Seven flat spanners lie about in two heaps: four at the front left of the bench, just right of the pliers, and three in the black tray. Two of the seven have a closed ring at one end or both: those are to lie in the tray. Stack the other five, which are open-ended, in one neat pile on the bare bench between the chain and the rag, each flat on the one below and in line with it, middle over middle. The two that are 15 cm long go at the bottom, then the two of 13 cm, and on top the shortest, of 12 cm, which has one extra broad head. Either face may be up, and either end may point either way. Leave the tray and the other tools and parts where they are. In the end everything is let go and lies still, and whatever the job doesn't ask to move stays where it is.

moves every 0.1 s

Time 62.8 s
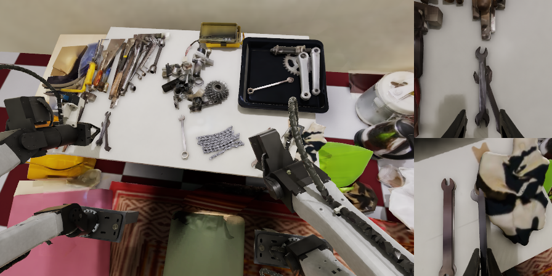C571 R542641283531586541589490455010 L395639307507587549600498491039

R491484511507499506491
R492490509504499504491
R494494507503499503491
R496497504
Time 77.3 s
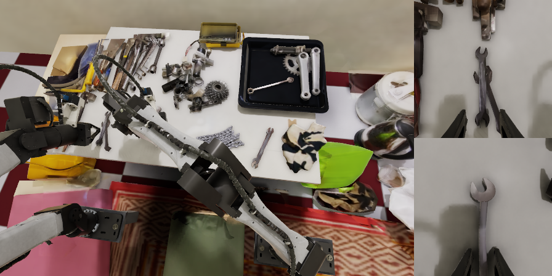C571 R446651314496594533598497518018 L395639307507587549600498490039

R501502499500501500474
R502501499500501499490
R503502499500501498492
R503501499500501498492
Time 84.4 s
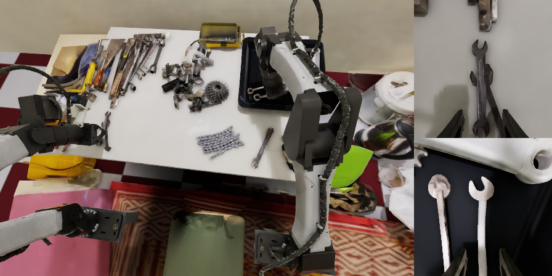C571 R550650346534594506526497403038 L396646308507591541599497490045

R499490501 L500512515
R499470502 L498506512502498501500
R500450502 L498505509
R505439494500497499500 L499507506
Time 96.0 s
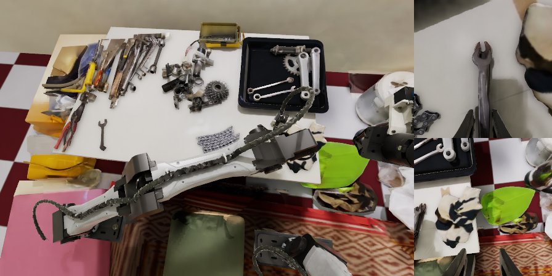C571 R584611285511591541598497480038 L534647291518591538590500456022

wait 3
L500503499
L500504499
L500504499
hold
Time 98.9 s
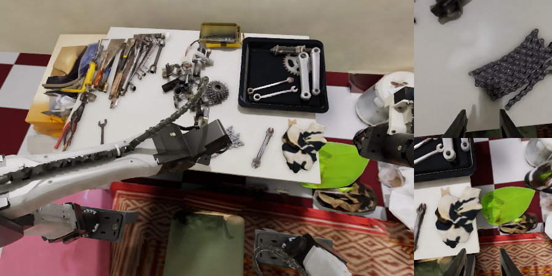C571 R584611285511591541598497480038 L481637291505592539597504478039

L432488518508486493500
L429491517508486495500
L428491517508487496500
L426492516508488497500
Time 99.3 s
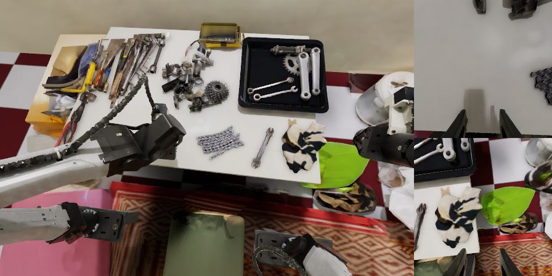C571 R584611285511591541598497480038 L456638294502590543600501495039

L425493515507489498500
L425494514507490499500
L426496513506491500500
L426497511505492500500
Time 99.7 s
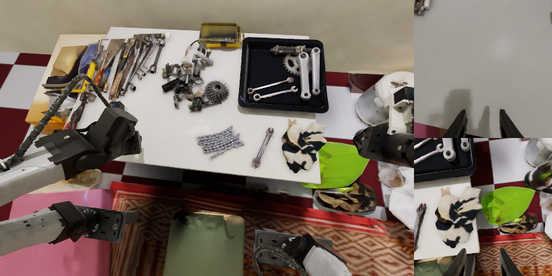C571 R584611285511591541598497480038 L429638298494588546599500513039

L431500510504494500500
L436501510504496500500
L451502509504500500500
L462500509504502500500
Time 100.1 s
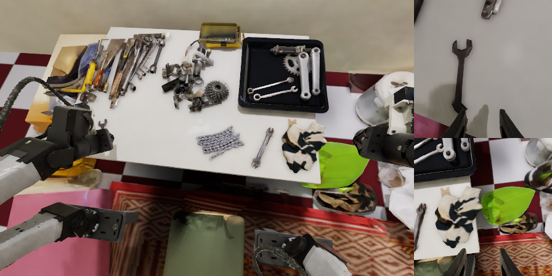C571 R584611285511591541598497480038 L407641299488588546596500526039

L477497509504504500500
L485494509505504500500
L495493508504505500500
L499494506504505500500
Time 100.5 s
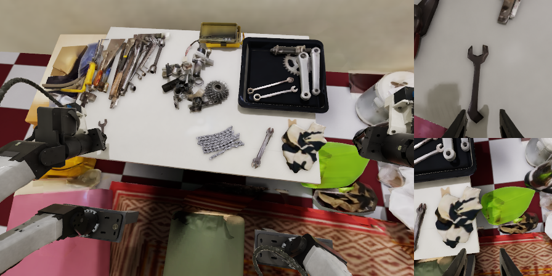C571 R584611285511591541598497480038 L401642300488588546597499526039

L501494506504504500500
L501494505504503500500
L501494505503502500500
L500494504503502500500
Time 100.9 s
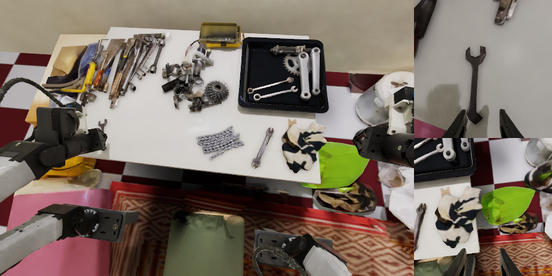C571 R584611285511591541598497480038 L401642300489587547597499524039

L500494504503501500500
L500495503
L500497502
hold
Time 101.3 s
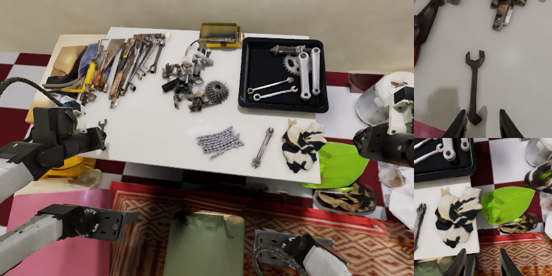C571 R584611285511591541598497480038 L401640301490586549597498523039

hold
hold
L497503504500501500488
L494507508500502500488
L489516515500504500493
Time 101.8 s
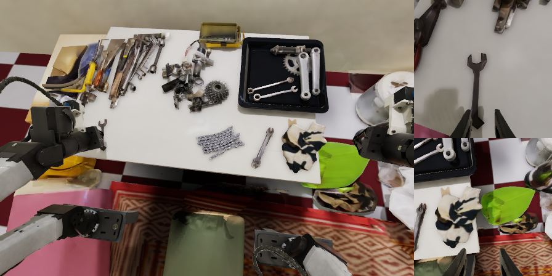C571 R584611285511591541598497480038 L400641303490586550597498523028

L486524519499506500500
L490525516500506500500
L496520513501506500500
L501512510502505500500
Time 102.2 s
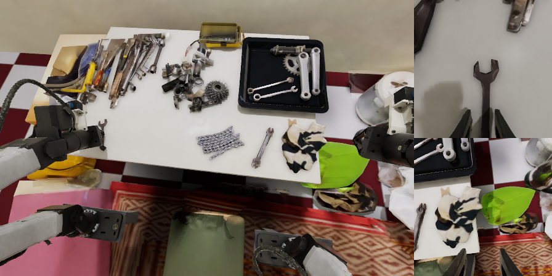C571 R584611285511591541598497480038 L396648306491587548598499520028

L502509507502503500500
L501510504
L501511500
L501510499
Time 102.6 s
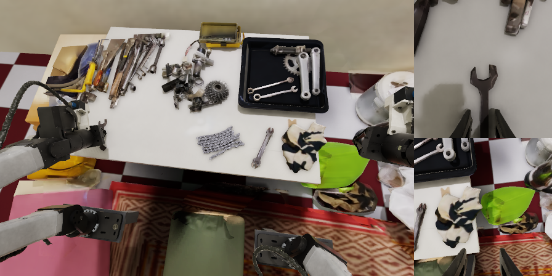C571 R584611285511591541598497480038 L396650308491586550598499518028

L501507499
L501505500
L501505499
L501505498
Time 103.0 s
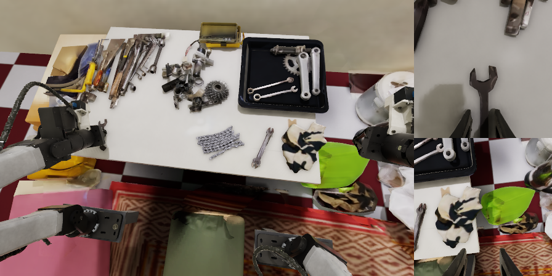C571 R584611285511591541598497480038 L396651308492586551598499518028

L501504498
L501503498
L501503497
L500503497
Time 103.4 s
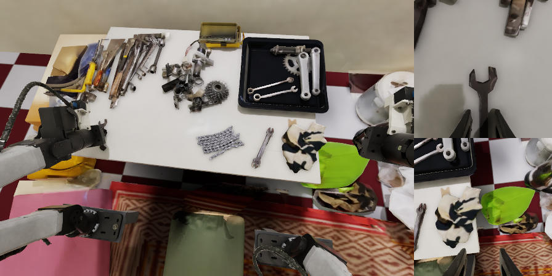C571 R584611285511591541598497480038 L396651308492585551598499518028

L500503497
L500503497
L500503496
L500503496
L500503497498500500473
L500504496498500500473
L501503496498501499490
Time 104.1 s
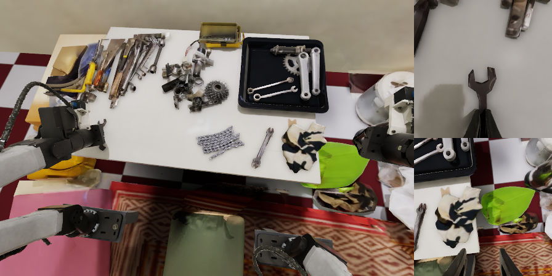C571 R584611285511591541598497480038 L396651309491585551598499518009

L502503496498501499493
L502503496498501499493
L502503496498501499493
L502492496
L502481497
L503467497
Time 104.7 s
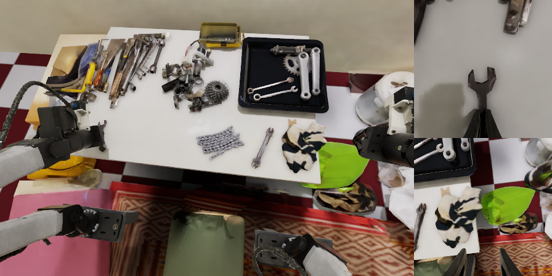C571 R584611285511591541598497480038 L396650307493587548598498517009

L503454501
L518454505504502501493
L533458508506504502493
L555470503506506502493
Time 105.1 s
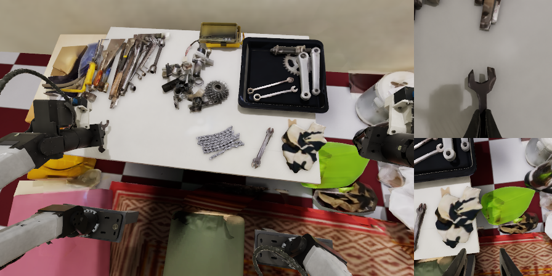C571 R584611285511591541598497480038 L405642304498589545600498509009

L565476501506505502493
L572476504509504501493
L574475508511502500493
L575477510511500499493
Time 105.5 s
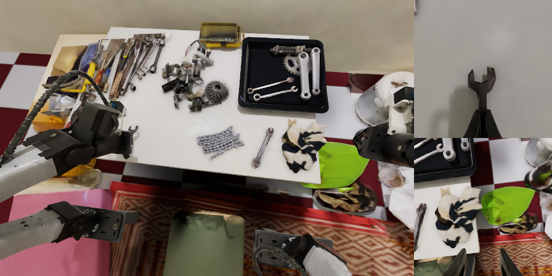C571 R584611285511591541598497480038 L430641298504591542600500491009

L577477510511500498493
L579477511512500497493
L581476511512501496493
L584477510511501495493
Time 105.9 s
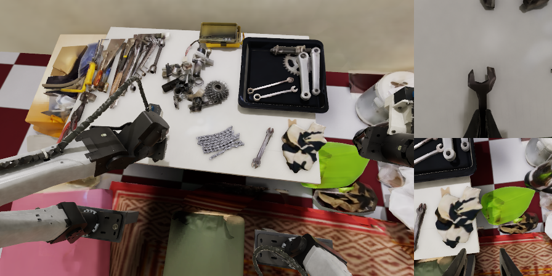C571 R584611285511591541598497480038 L455641296507591542598502480009

L586477508511502495493
L587478507510503494493
L587478505509505494493
L587479504509505495493
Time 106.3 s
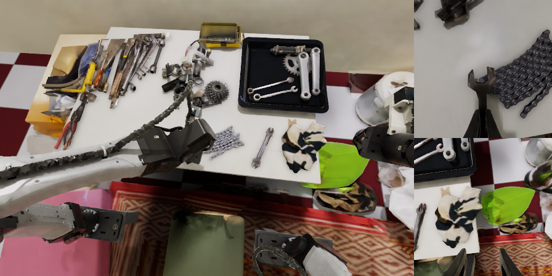C571 R584611285511591541598497480038 L482641294512590542595501470009

L588479503508506495493
L585479501508506495493
L581480501508506496493
L567481502507505496493
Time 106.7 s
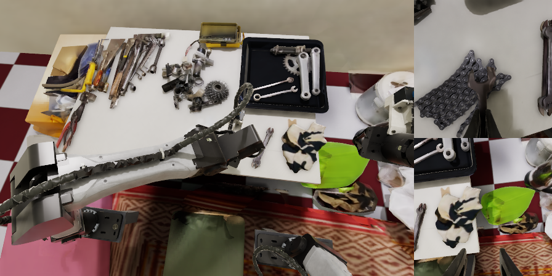C571 R584611285511591541598497480038 L509640292519589541591499459009

L555481502507504497493
L536482503506502497493
L527482504506501497493
L517483505506500497493
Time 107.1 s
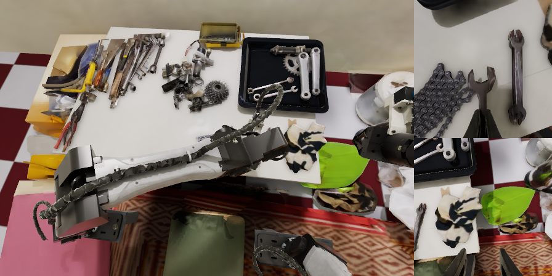C571 R584611285511591541598497480038 L519640291520589541590500456009

L514483506506500497493
L511483506507499496493
L512482506507499496493
L512482506507499495493
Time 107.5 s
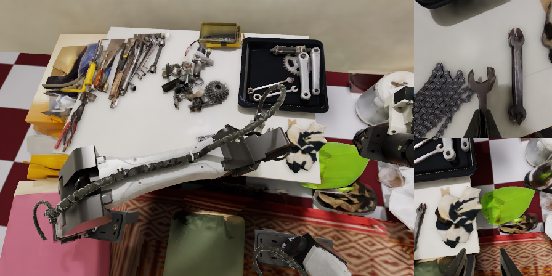C571 R584611285511591541598497480038 L519640290519589541590501456009

L512482507507499495493
L511483507506499495493
L509486506505499496493
L506491505504499497493
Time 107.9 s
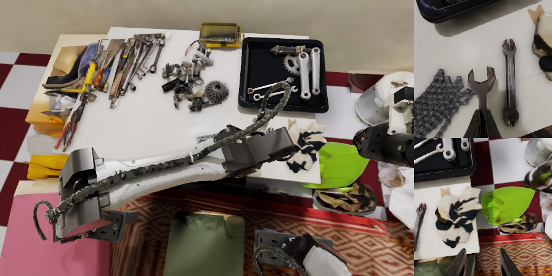C571 R584611285511591541598497480038 L522637292521587545590501456009

L504495503502500498493
L502498501
hold
hold
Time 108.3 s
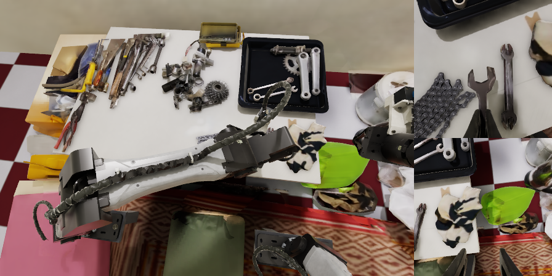C571 R584611285511591541598497480038 L522636292522586546590500456009

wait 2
L505502500
L510504501
L523510503
L530520504499501501493
L529530502499502503493
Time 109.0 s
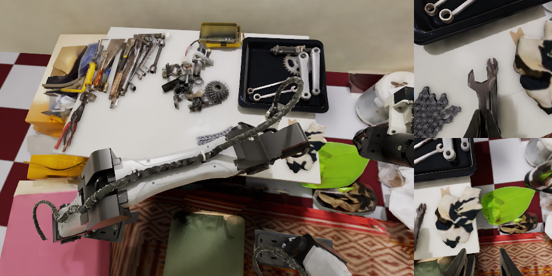C571 R584611285511591541598497480038 L532637295527584547590496456009

L522536500499502505493
L510531498498501505493
L502523498498501504493
L496516497499500504493
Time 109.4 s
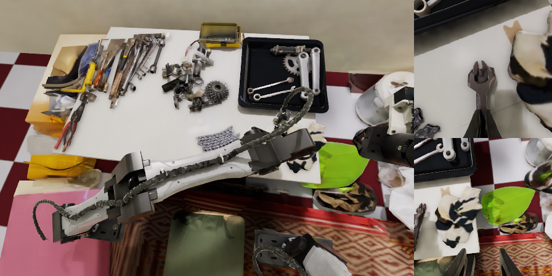C571 R584611285511591541598497480038 L537644295526584547589498455009

L496512498499500503493
L496512498499500503493
L496512498499500503493
L496512498499500503493
L496512498499500503493
L496511498
L496510498
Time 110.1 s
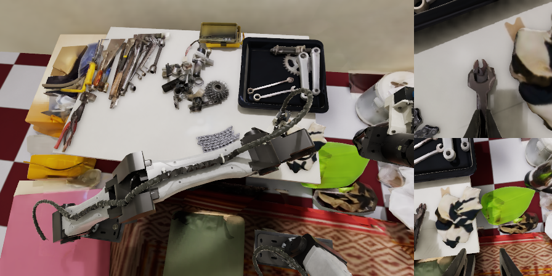C571 R584611285511591541598497480038 L537646295525585546589499454009

L497507498
L499503499
hold
hold
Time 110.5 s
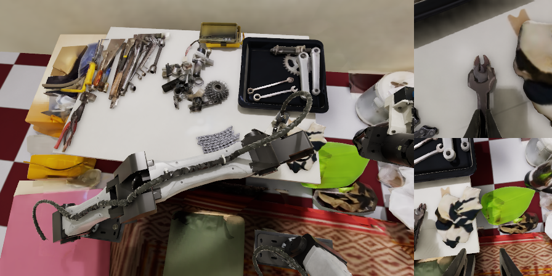C571 R584611285511591541598497480038 L536648294524586546589500454009

L500498500
L500498500
L500498500
L500498500
L500498500
L500498500
L500498500
L500498500
L500498500500500500532
L500498500500500500532
L500498500500500499524
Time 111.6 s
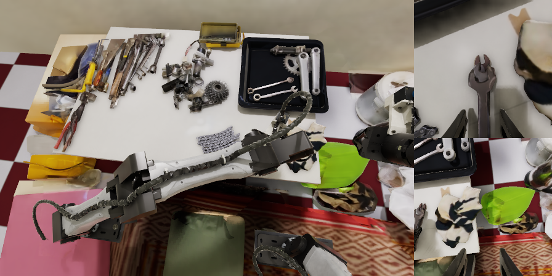C571 R584611285511591541598497480038 L536648294523586546589500454039

L501497500
L501492500
L501487500
L500466500
L500444500
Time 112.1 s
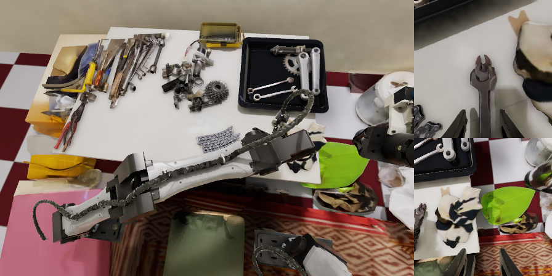C571 R584611285511591541598497480038 L536644294524586546589500454039

L493438497500500499500
L482448492498500501500
L457467483495500507500
L444465477494500507500
